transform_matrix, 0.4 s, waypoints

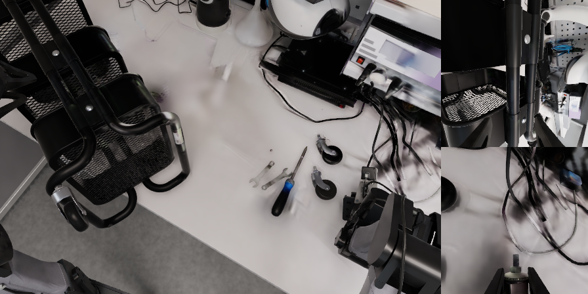R 452 -322 61, 74 -24 -63, 2 -93 38, 27. L 304 418 422, 65 -29 -70, 57 -42 71, 47. Camera 70 -39 969, 39 13 -91, 32 -95 0
right matrix: 0.669 0.023 0.743 0.452 0.295 -0.926 -0.237 -0.322 0.682 0.378 -0.626 0.061; gripper: 0.027
left matrix: 0.494 0.572 0.654 0.304 0.862 -0.419 -0.285 0.418 0.111 0.705 -0.700 0.422; gripper: 0.047

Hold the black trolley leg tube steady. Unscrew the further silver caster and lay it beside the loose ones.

right matrix: 0.672 0.027 0.740 0.446 0.297 -0.926 -0.235 -0.325 0.679 0.378 -0.630 0.035; gripper: 0.000
left matrix: 0.493 0.575 0.653 0.304 0.863 -0.418 -0.284 0.418 0.109 0.703 -0.702 0.421; gripper: 0.048
